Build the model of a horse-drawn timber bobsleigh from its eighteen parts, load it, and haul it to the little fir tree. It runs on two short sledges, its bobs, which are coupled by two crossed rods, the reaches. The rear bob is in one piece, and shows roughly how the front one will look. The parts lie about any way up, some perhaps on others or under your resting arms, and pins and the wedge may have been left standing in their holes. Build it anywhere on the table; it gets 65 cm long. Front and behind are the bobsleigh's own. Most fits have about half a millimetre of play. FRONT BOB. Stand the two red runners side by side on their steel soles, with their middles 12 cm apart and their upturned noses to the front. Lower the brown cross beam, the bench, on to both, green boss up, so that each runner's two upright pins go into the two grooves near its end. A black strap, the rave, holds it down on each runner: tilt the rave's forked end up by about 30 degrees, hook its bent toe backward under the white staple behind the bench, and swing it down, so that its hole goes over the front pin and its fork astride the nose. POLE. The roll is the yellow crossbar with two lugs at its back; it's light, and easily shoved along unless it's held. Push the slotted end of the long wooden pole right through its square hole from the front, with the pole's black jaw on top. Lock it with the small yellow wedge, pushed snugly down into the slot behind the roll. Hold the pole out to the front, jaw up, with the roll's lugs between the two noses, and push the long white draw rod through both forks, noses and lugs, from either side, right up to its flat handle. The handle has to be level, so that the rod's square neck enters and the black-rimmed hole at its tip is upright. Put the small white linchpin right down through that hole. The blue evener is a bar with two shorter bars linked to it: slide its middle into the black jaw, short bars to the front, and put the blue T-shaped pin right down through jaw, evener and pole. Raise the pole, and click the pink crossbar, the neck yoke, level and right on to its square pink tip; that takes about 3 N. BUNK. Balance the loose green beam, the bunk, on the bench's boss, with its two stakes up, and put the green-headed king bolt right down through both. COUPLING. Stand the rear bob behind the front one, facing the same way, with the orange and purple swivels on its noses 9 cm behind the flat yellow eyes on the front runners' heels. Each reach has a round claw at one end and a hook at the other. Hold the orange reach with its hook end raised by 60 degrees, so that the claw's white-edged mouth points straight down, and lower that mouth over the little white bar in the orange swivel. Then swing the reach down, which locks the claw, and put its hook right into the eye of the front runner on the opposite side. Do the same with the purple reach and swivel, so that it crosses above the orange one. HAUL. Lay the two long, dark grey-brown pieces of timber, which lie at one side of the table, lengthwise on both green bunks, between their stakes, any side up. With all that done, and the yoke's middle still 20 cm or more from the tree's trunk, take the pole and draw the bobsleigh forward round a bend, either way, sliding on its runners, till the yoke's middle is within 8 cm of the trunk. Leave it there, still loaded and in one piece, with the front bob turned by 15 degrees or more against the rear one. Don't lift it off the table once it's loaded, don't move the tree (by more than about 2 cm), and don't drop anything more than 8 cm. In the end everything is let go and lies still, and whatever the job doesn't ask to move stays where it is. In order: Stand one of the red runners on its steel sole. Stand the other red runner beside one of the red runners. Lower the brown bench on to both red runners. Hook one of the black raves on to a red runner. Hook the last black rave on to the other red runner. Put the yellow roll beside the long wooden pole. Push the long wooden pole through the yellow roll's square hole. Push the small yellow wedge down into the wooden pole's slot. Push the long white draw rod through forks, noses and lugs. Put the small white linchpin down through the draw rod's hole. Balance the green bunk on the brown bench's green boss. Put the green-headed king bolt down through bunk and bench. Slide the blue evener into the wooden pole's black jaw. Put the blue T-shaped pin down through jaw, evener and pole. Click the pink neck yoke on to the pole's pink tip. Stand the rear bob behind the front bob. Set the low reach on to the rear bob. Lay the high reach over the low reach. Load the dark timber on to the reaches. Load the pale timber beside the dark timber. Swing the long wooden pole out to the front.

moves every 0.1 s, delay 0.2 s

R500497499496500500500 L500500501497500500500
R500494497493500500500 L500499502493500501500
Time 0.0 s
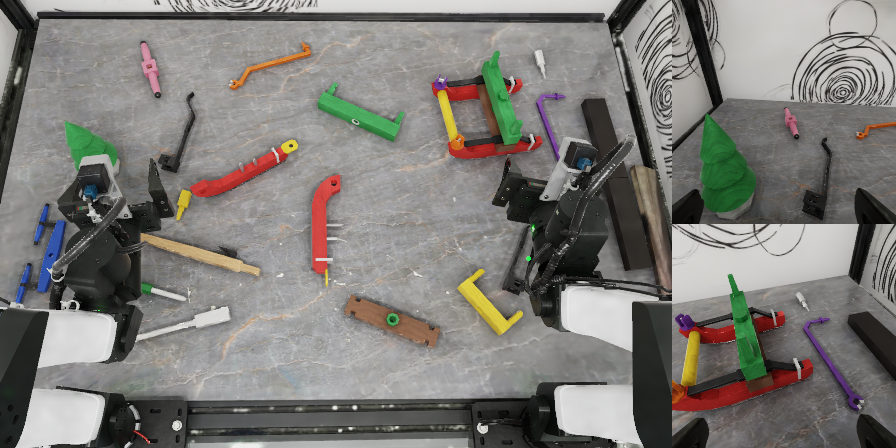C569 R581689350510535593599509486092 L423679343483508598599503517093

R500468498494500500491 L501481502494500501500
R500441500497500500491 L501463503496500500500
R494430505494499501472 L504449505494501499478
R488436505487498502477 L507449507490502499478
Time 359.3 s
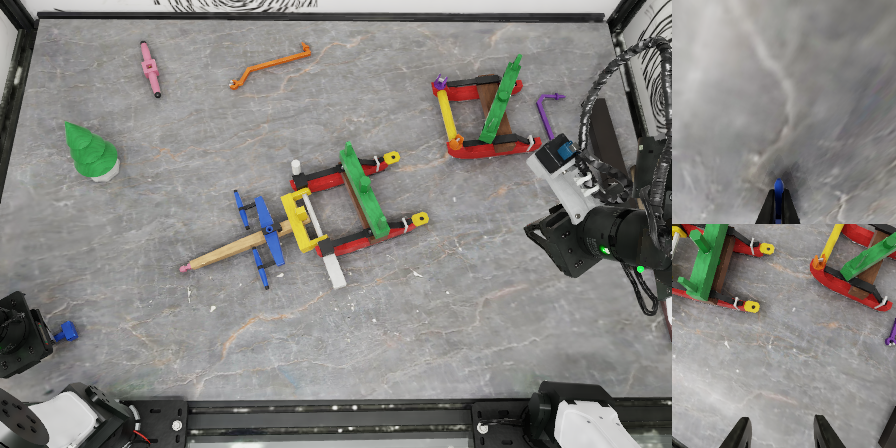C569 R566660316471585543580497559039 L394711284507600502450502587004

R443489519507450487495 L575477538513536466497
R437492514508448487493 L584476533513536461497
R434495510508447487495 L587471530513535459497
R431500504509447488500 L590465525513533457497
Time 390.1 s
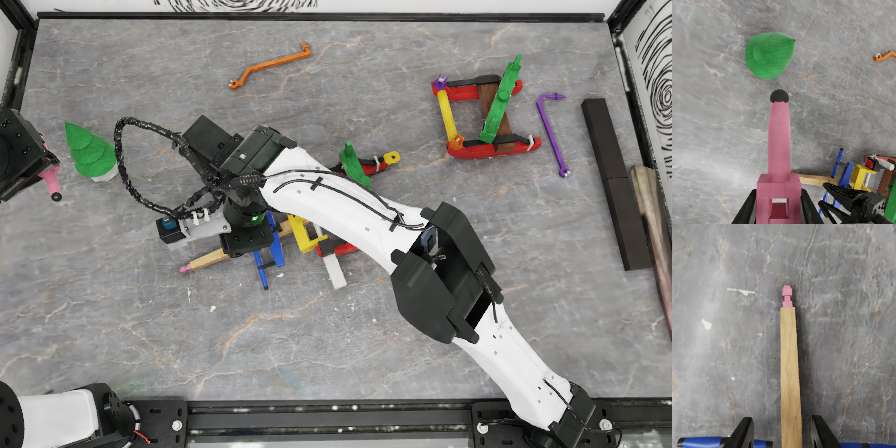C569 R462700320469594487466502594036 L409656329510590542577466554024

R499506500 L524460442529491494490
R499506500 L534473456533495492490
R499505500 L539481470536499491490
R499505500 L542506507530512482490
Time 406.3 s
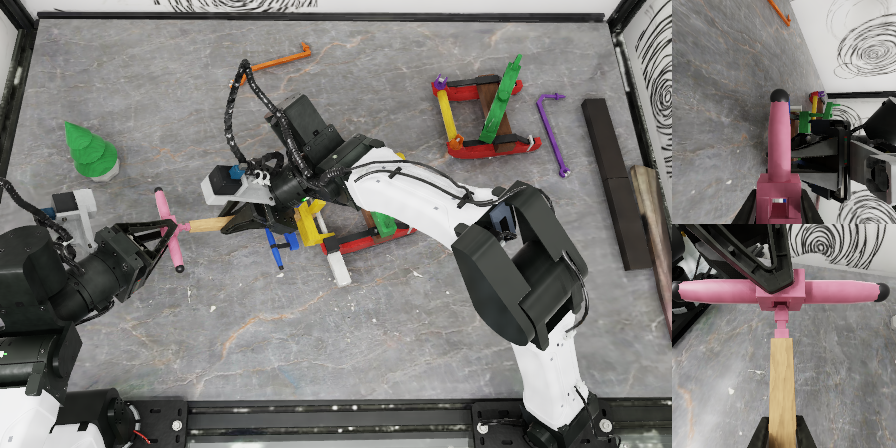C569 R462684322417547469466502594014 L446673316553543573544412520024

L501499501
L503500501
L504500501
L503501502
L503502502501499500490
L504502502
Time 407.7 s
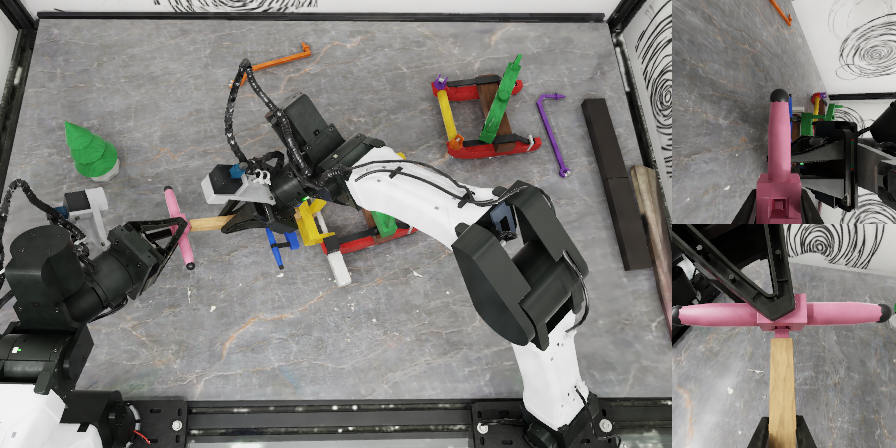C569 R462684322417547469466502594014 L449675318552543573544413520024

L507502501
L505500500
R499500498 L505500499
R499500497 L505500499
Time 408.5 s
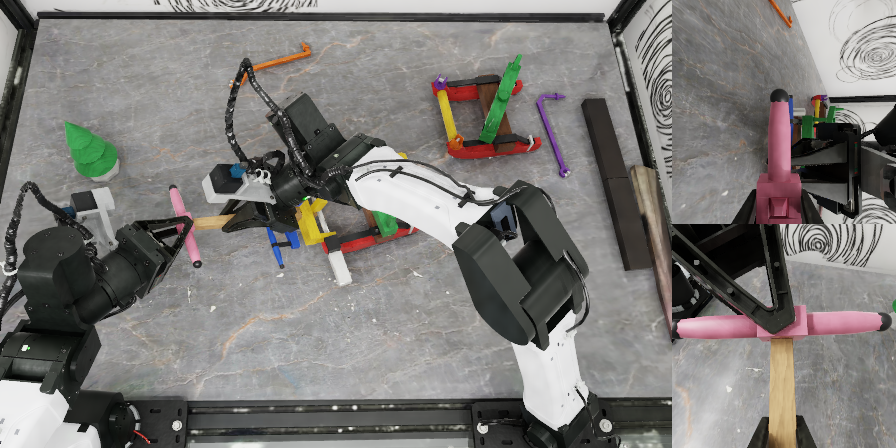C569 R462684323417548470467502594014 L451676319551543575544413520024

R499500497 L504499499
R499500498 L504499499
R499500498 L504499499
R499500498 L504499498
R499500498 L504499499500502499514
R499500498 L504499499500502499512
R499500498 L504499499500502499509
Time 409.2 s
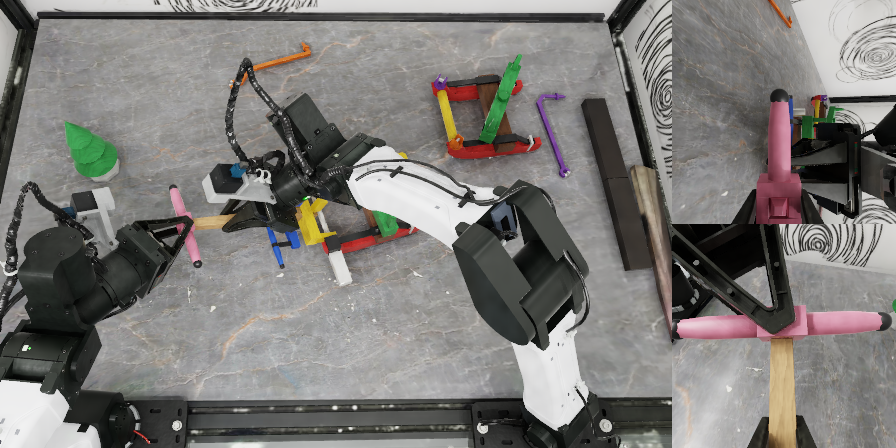C569 R462684323417548470467502594014 L451676319551543575544412520025

hold
L498501500
L498501500
L498501500
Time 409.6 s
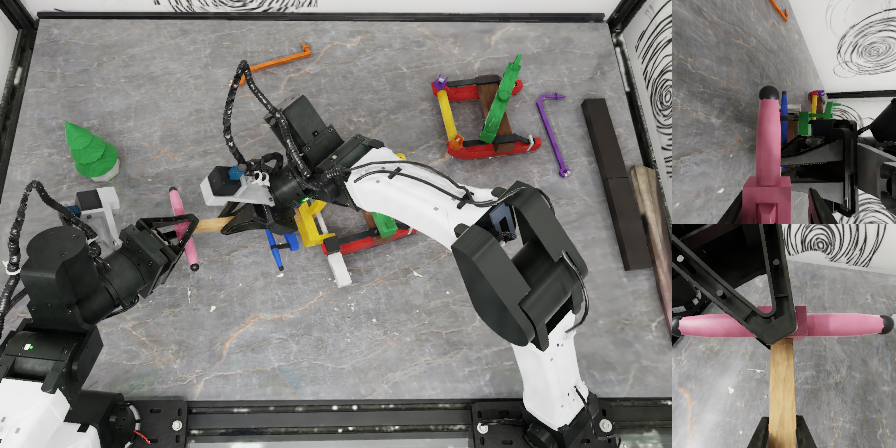C569 R462684322418548469466502594014 L452675319553542573543412519036

hold
L494500489498501501500
L489500480496501502500
L480495474498500504500
L476488473500499506500
R497508498503500498490 L479475494501503513500
R494516496506501495490 L486464513500507520500
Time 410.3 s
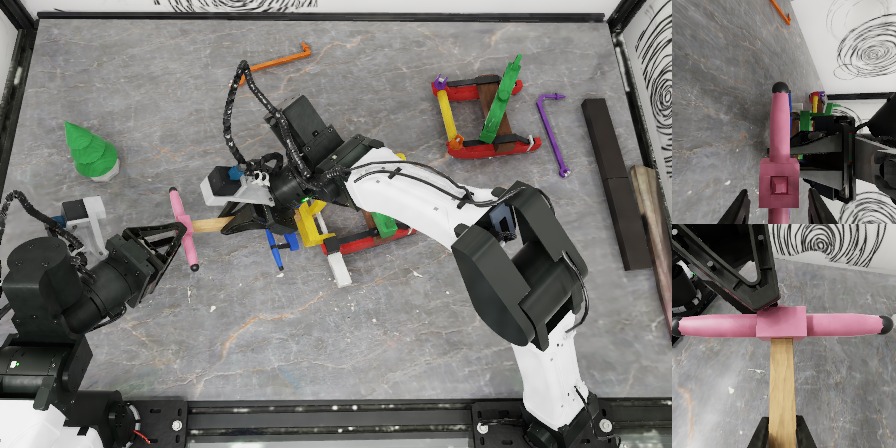C569 R462684322418548469466502594014 L448674315551541575543412519036

R491523493507501491490 L493461538500512526500
R489530492508501488490 L494465553501514530500
R491534496509503485490 L496478565502514533494
R494538503508505481490 L495486571502514535494
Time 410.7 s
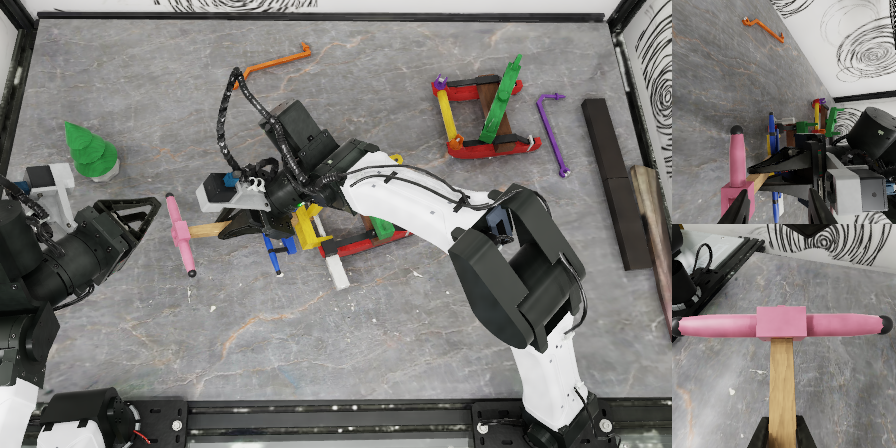C569 R460685319419550469465500594014 L443661322548548573557419515036

R497539511509508479490 L498499575502515536500
R499539514509509477490 L499504577503515536500
R502539514509510476490 L502518576503516535500
R504542513508510475490 L504529573502516534500
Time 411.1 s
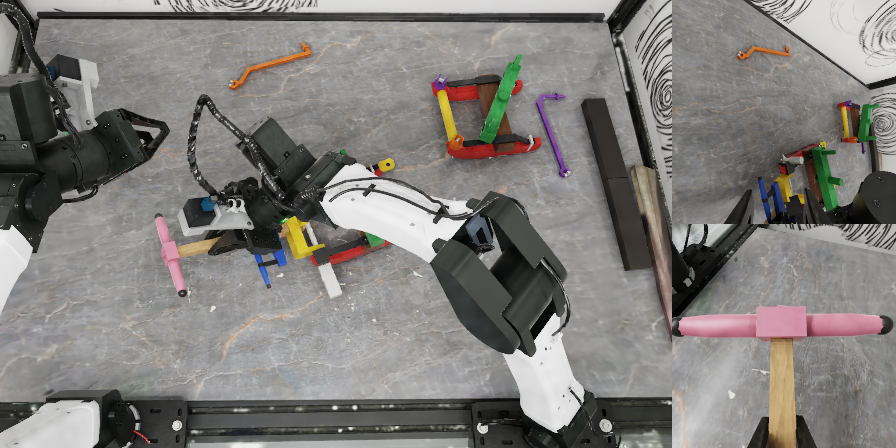C569 R456691316424559472464498593014 L444657348544561566580440504030

R507543513508510474490 L507539568501517533500
R510544513508510473490 L509544565500517532500
R511544513507510473490 L512550558500517530500
R513544513507510473490 L513554553500517529500
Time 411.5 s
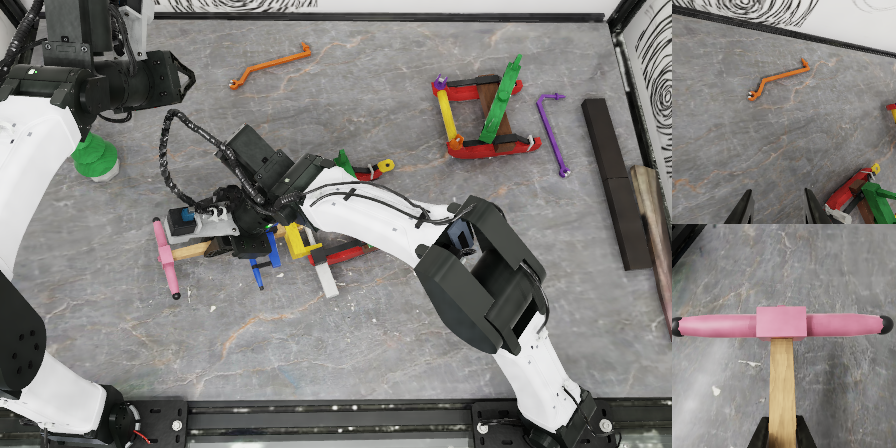C569 R454696317432570478467497594014 L448666374536572560593465487030

R514542512506511474490 L511553541499515526500
R515540512506511475490 L509550533499514523500
R517534511505510479490 L508546526498512520500
R519529511504509482490 L508545524499511518500
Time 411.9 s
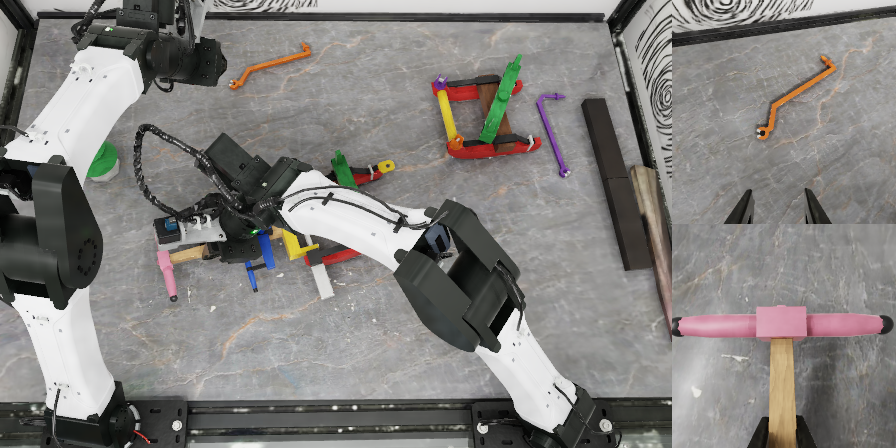C569 R452702318441579484469497595014 L455684392528579555595486471030

R520525510503508484490 L506539518498507514500
R520524509502508484490 L503534511497504510500
R520524509502508484490 L499519505498501507500
R520524510502508485490 L496507502499500506500
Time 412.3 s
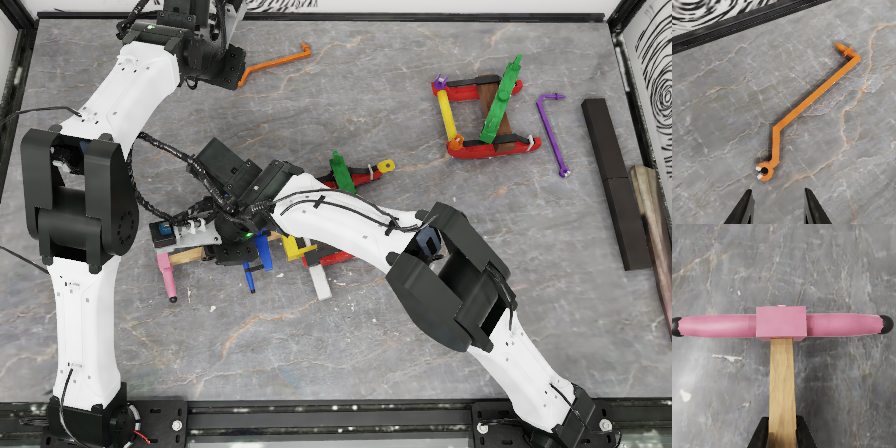C569 R452704318444582486470496595014 L459698400524582552592498461030

R520522508502508485490 L495500500499500505500
R520519507502507487490 L496499500499500505500
R518516506502505489490 L496500499499500504500
R513510505502503492490 L496503498498500505500
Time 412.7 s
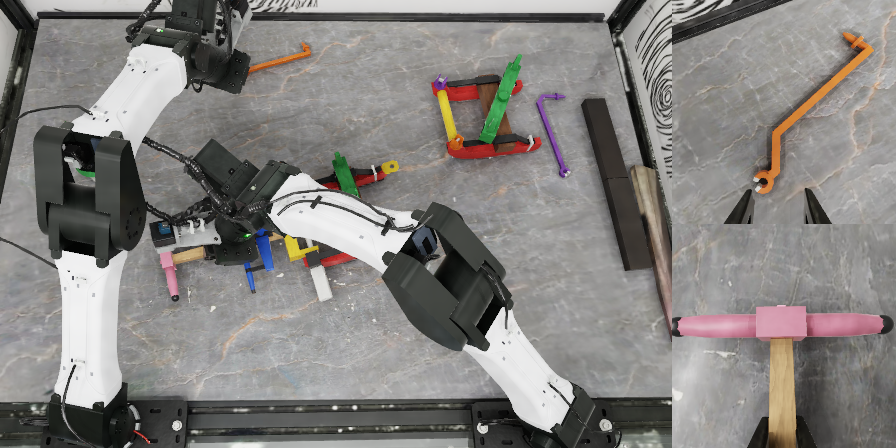C569 R453707319448585488473497596014 L459701402523583551592499460030

R509505504502502495490 L496505496498500504500
R504501503502501498490 L498504497498500503500
R501498502 L499504497
R500497501 L500503498
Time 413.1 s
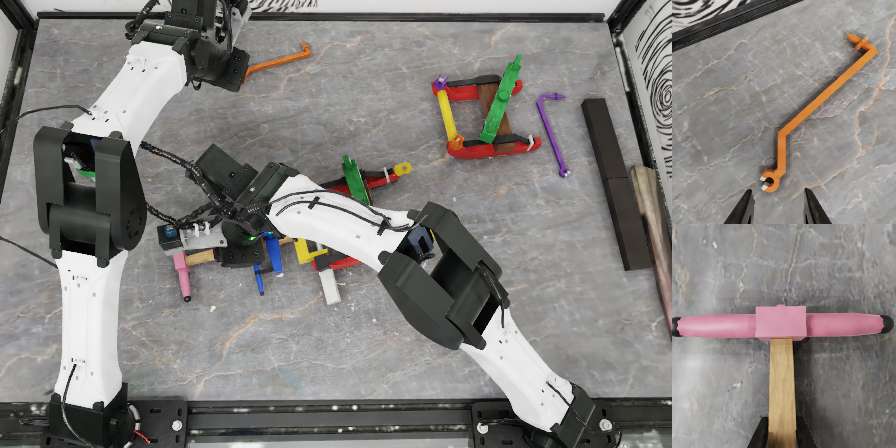C569 R456711320455589490476499597014 L458701402520584551592502460030

R499497501
R499497500
R499497500
R499497500
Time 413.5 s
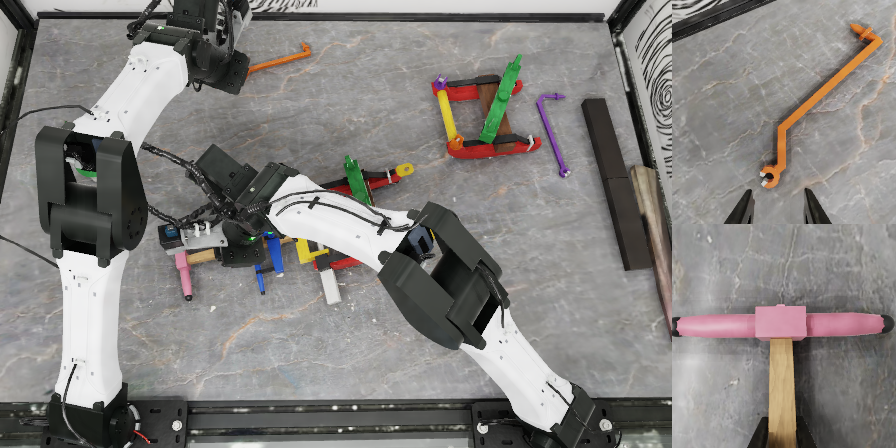C569 R457711320456589491477498597014 L458702401519585550592503460030

R499497500
R499497499
R499497499
R499497500
R499496499
R499497499
R499497499
R499497499
R499497499
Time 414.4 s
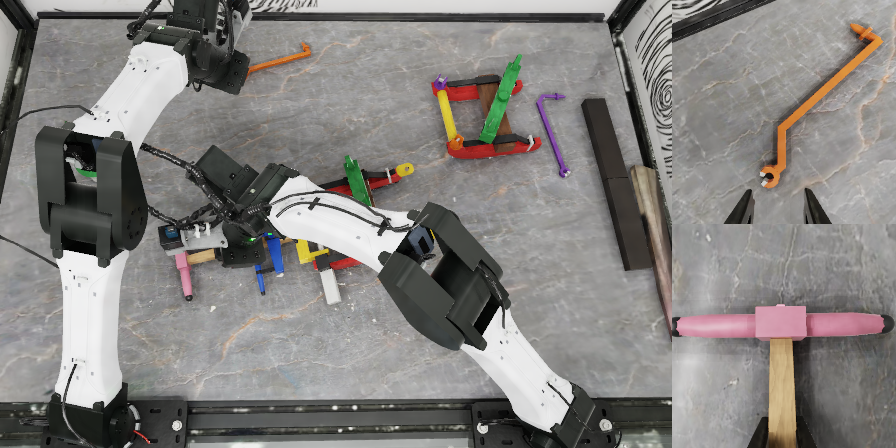C569 R457711320455589492477497597014 L458702401519585550592503460030

R499497499
R499497499
R499498499499499501514
R499498499499499501512
R499498499499499501510
R498499500
hold
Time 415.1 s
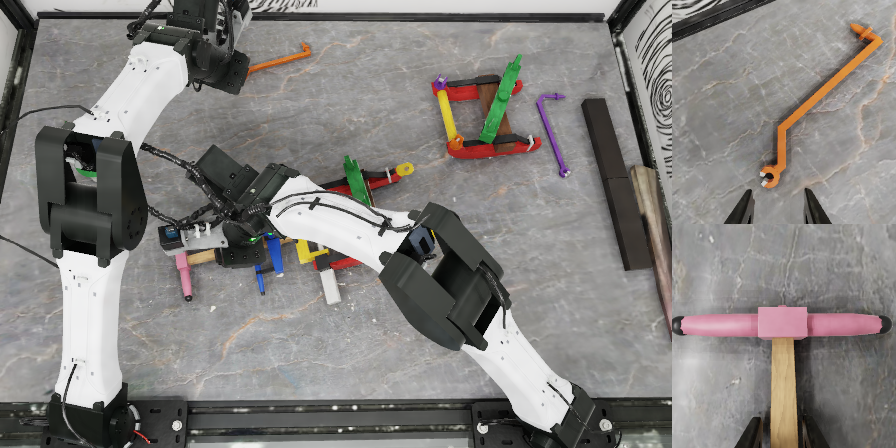C569 R457710320455589491476498597025 L458702401519585550592503460030

R498500501
R498500501
R498500502
R502491501500501499500
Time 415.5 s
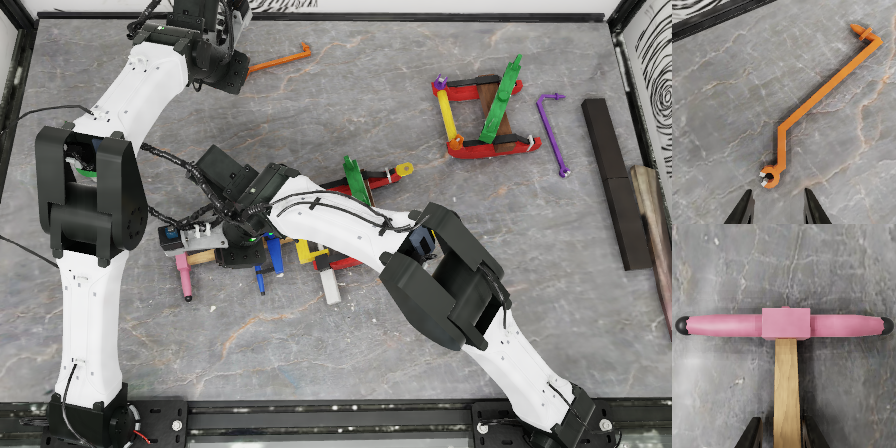C569 R457710319455589491476498597025 L458702401519585550592503460030

R505482499500501497500
R506467503500503497500
R506454507501504498500
R516453526501511498511
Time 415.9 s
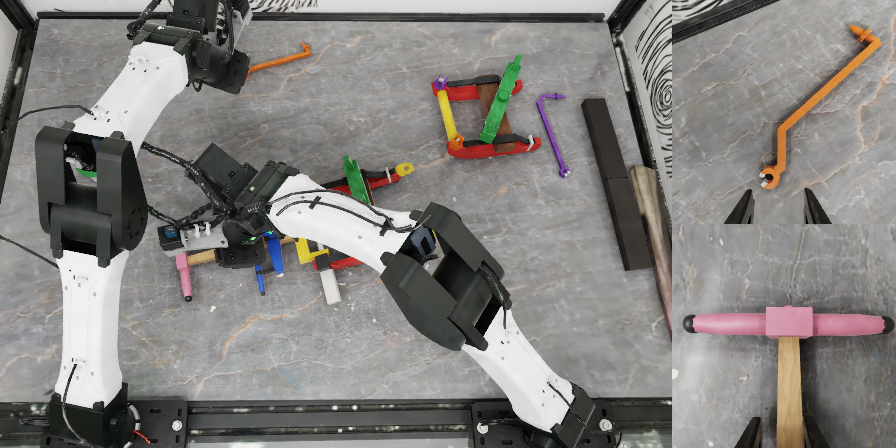C569 R457709319456589489476500597025 L458702401520584550592503460030

R528460542500518496511
R541474553498524494533
R548484556497526492527
R553490554497528492539
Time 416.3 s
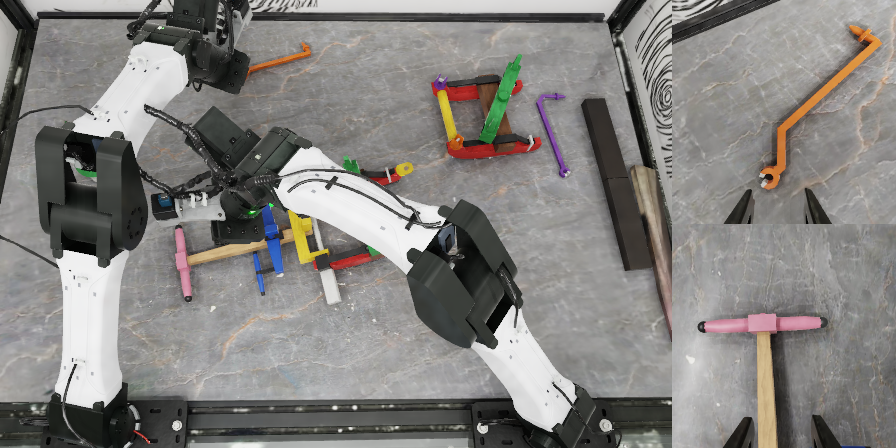C569 R460693327454588494484498599042 L458702401520584550592503460030

R554490553497529492526
R559491554497530492515
R563488557498531493500
R565492553497531493500
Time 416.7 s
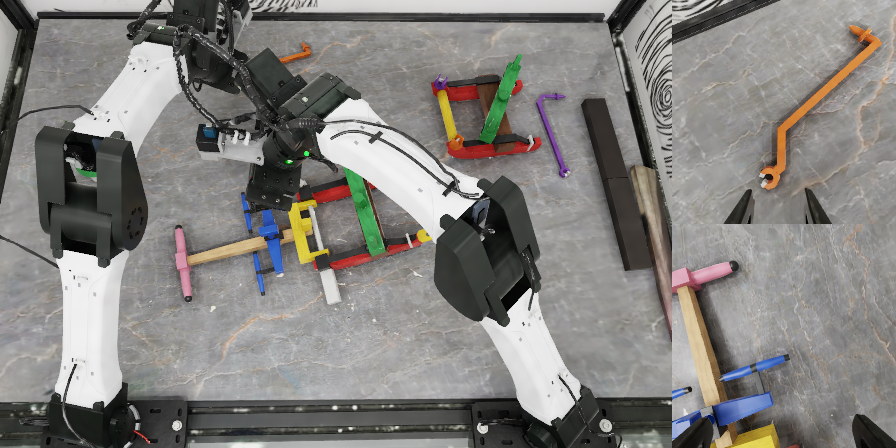C569 R475689345458591503510502599087 L458702401520584550592503460030

R565498546496530493500
R568502542496531493500
R571503540495532493500
R578502540496534493500
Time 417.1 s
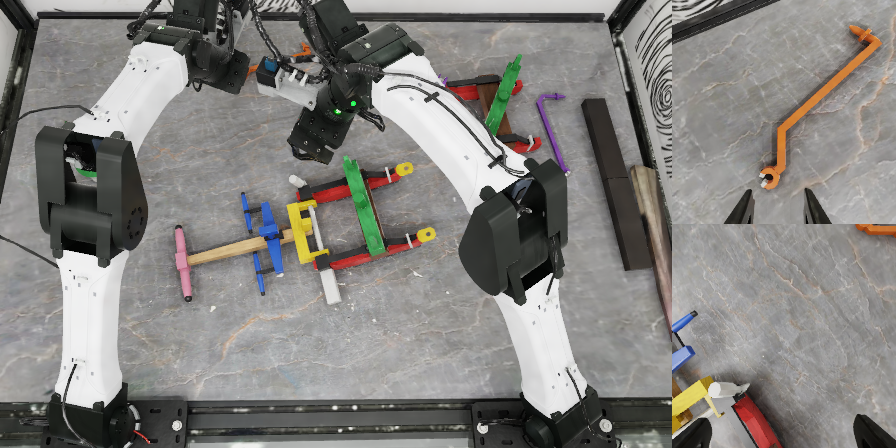C569 R495684362463592513539503592088 L458702401520584550592503460030

R583500541496535494500
R587503536496535494500
R588503532496536494500
R588508526495535494500
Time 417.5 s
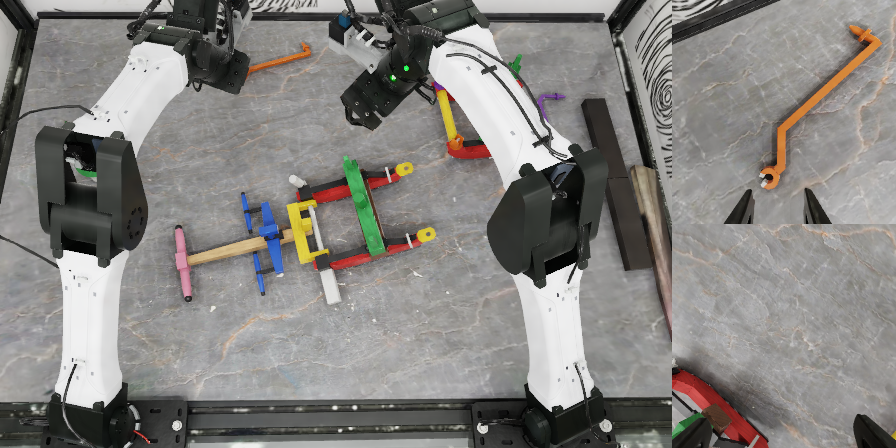C569 R519682375472594521567504574088 L458702401520584550592503460030

R588509522496535494500
R584514517496533494500
R581520513496531495500
R571525508496528495500
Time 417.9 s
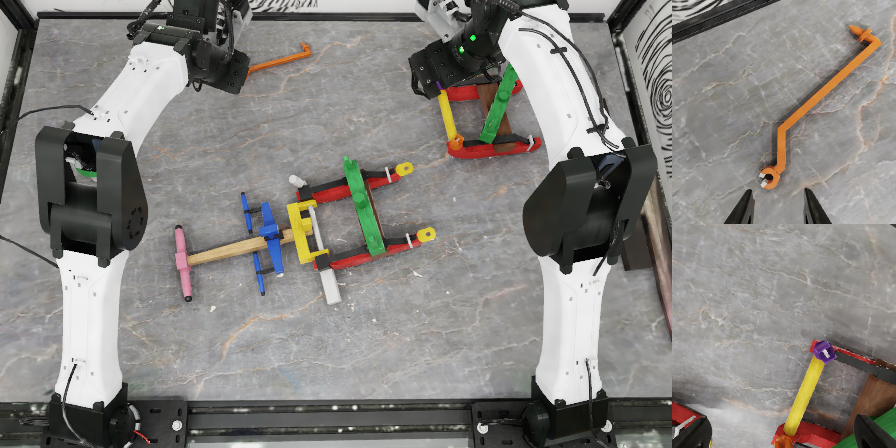C569 R547680384482595527588503547088 L458702401520584550592503460030

R564531505496525496500
R539533506497516496500
R518533507498509496500
R504526508500505497500
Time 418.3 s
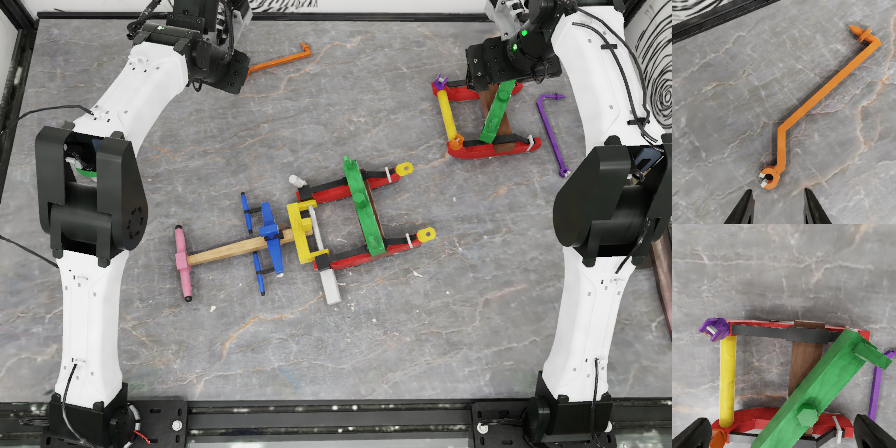C569 R569685386491596526598503522088 L458702401520584550592503460030

R499524505499503497500
R500521503498502497500
R500518503498502497500
R501517502498502497500
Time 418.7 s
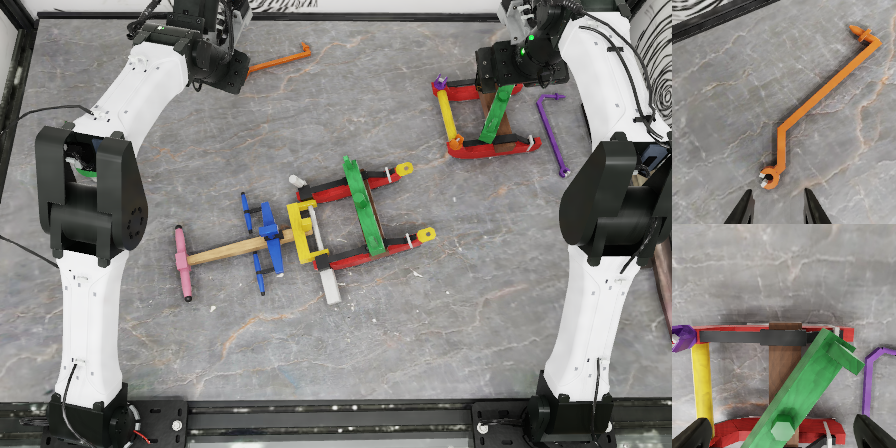C569 R572688387493596527598503517088 L458702401520584550592503460030

R501517502498502497500
R501517501497502497500
R501517500497502498500
R501513499497501499500
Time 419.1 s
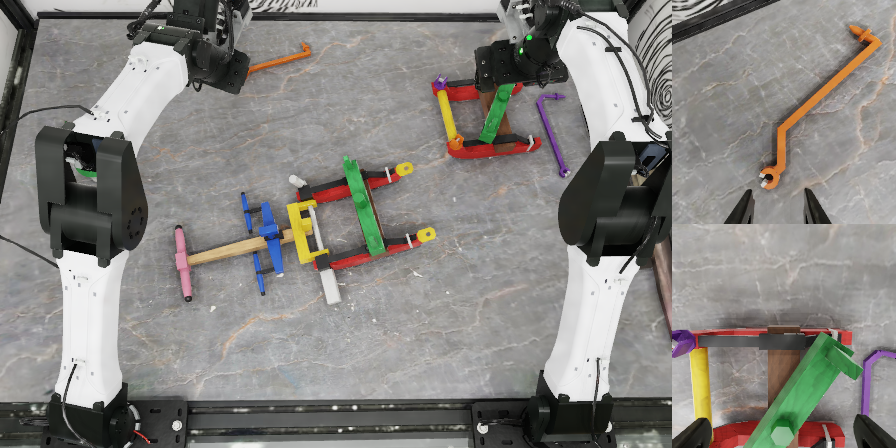C569 R572689388494596528599501517088 L458702401520584550592503460030

R501505499
hold
R500497500
R500497500
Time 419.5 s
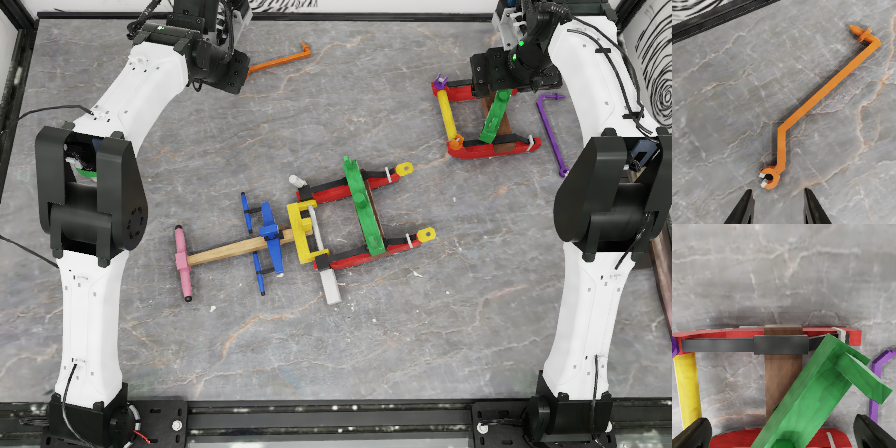C569 R572693388495597525599501516088 L458702401520584550592503460030

R500497500
R500497500
R500497500
R500497500
R501497500
R501498500
R501498500
R501498500
R500498500
R500498500
R500498500
R501498500
R500508505502501499500
R499519509503502498500
R498530511502502498500
R497538510
R496538509
R497538506
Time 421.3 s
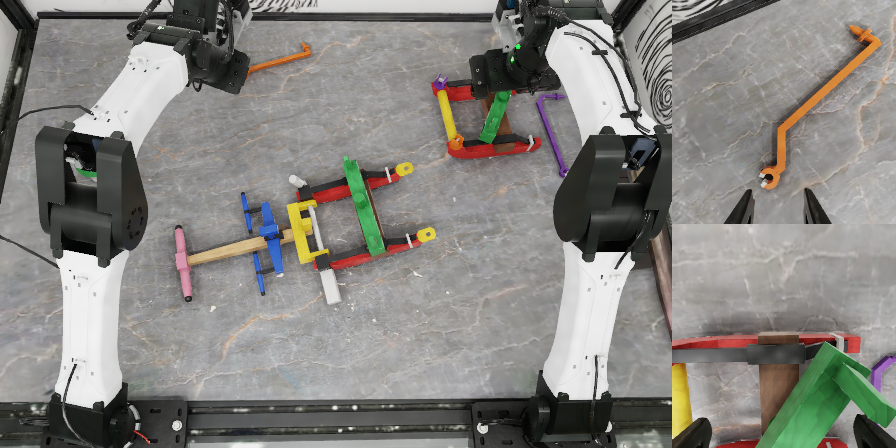C569 R572696390497596527599499514088 L458702401520584550592503460030

R497529503
R498520502
R498514501499501500486
R497514500498501500486
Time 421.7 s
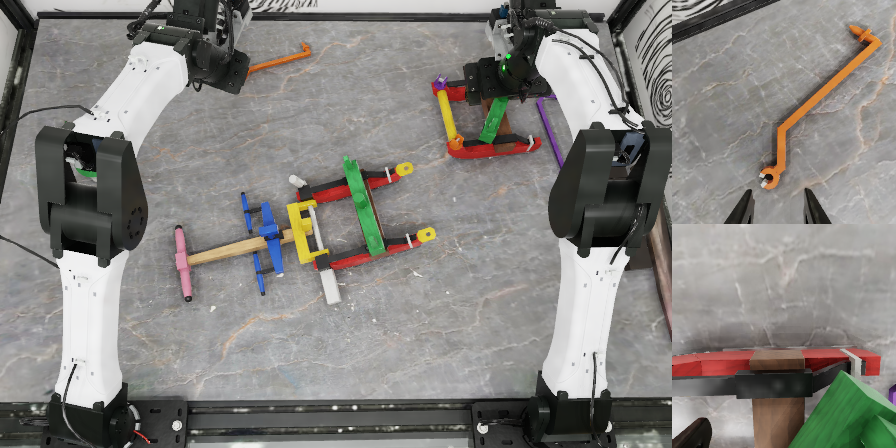C569 R572703391497596527599499514088 L458702401520584550592503460030

R498514499498501500492
R497514499
R497511499
R498508499
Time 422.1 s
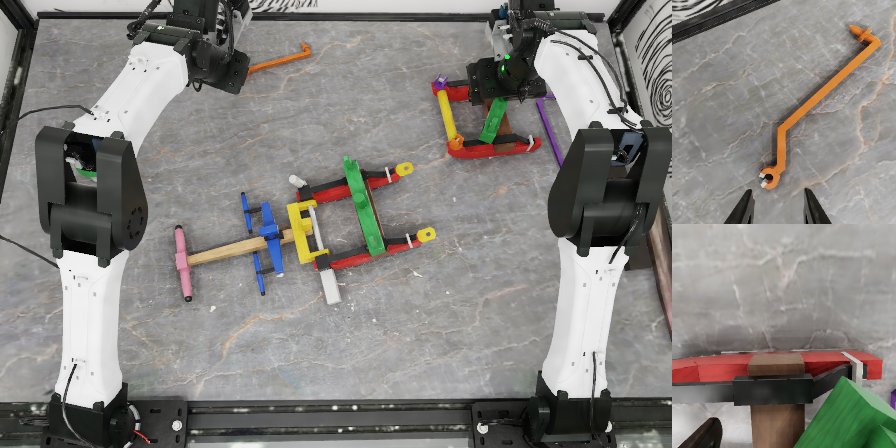C569 R572704392498596527599499514075 L458702401520584550592503460030

R499505499499500500486
R499504499499500500486
R499503498499500500492
R499501499
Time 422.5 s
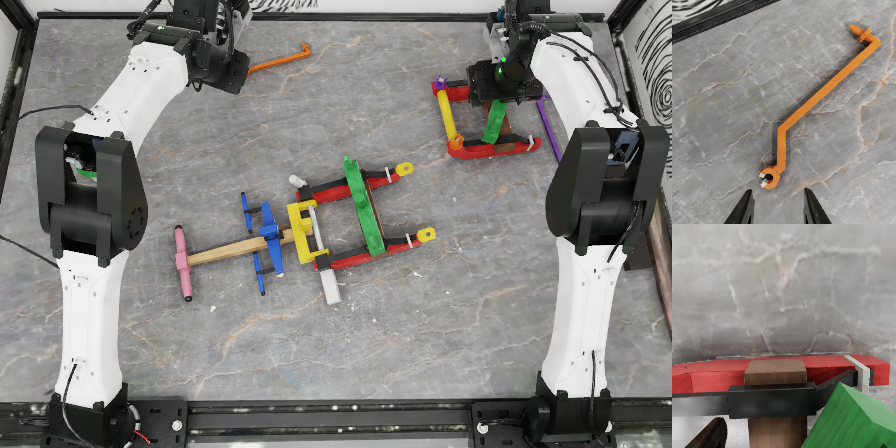C569 R571706392499596527599498513066 L458702401520584550592503460030

hold
hold
R500499499500499500482
R499499499500499500482
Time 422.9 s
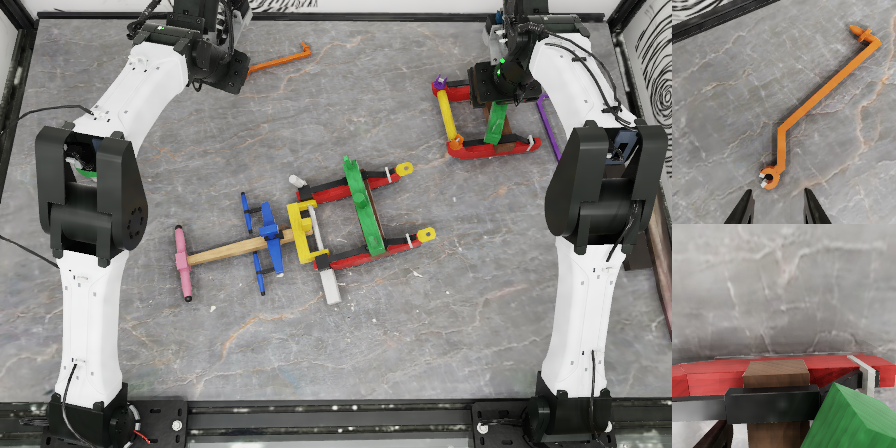C569 R571706392499596526599498513062 L458702401520584550592503460030

R499499499500499500491
hold
hold
hold
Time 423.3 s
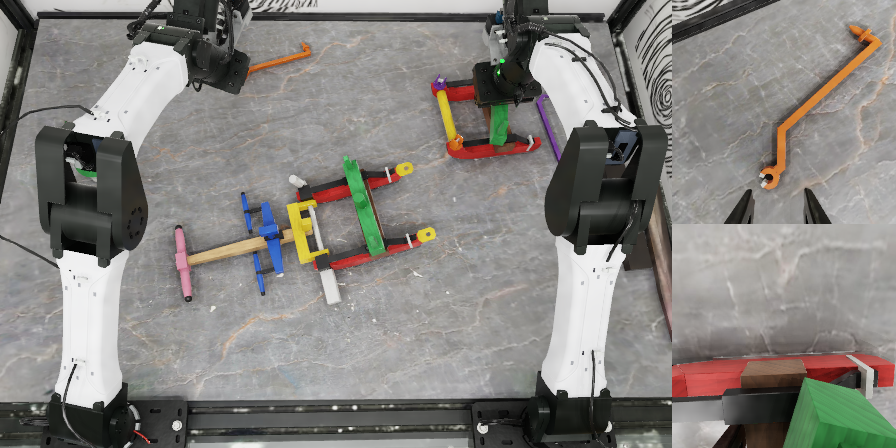C569 R571706392499597526599498513045 L458702401520584550592503460030

R500498500500500501494
R500498501500500501494
R500498501
R500498501
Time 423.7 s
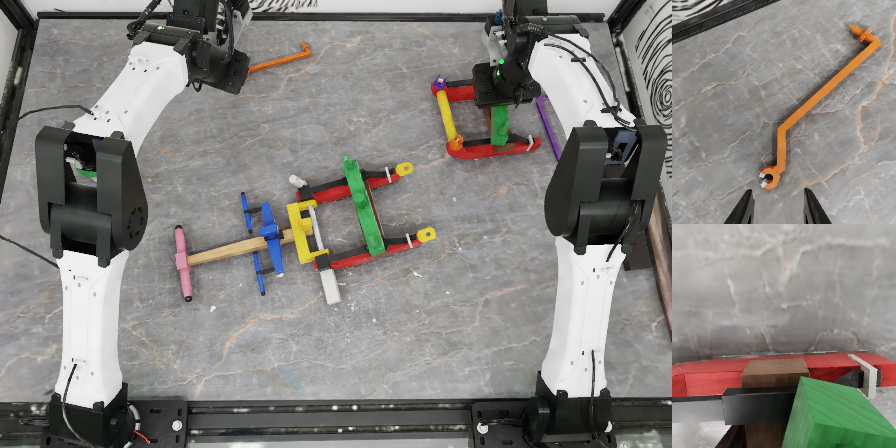C569 R571707391499597526599498513041 L458702401520584550592503460030

R500498501
R500498501
R501498501500500500482
R501498501500500500482
